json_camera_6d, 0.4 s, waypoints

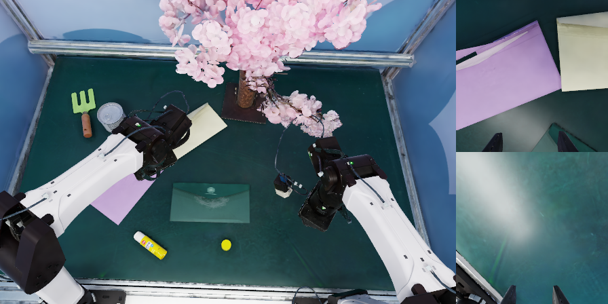R 199 158 741, -9 51 86, 57 -68 46, 31. L -198 29 790, -26 17 95, 84 -45 31, 45. Camera 843, 2 -41 -91
{"right": {"position": [0.199, 0.158, 0.741], "rotation": [-0.819, -0.528, 0.225, 0.566, -0.682, 0.463], "gripper": 0.031}, "left": {"position": [-0.198, 0.029, 0.790], "rotation": [-0.477, -0.879, 0.022, 0.839, -0.448, 0.310], "gripper": 0.045}}

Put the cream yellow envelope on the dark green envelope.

{"right": {"position": [0.204, 0.166, 0.733], "rotation": [-0.833, -0.505, 0.227, 0.547, -0.689, 0.475], "gripper": 0.030}, "left": {"position": [-0.176, -0.004, 0.807], "rotation": [-0.160, -0.986, -0.042, 0.946, -0.165, 0.279], "gripper": 0.050}}
